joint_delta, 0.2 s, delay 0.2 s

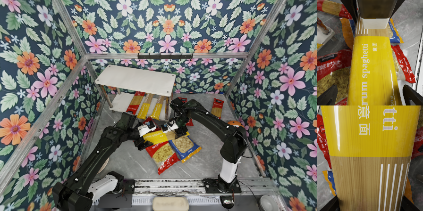R joints 38 108 101 -77 -19 -71, 266 -32 167, -13 31 -94, 94 35 -1, 72. L joints -24 62 59 -53 31 36, 214 120 216, 23 -65 -73, -94 -35 1, 92. Camera -108 60 897, 63 0 -78, 0 -100 -1

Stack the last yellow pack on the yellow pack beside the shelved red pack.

R499502497502501501460 L441542536477425460502
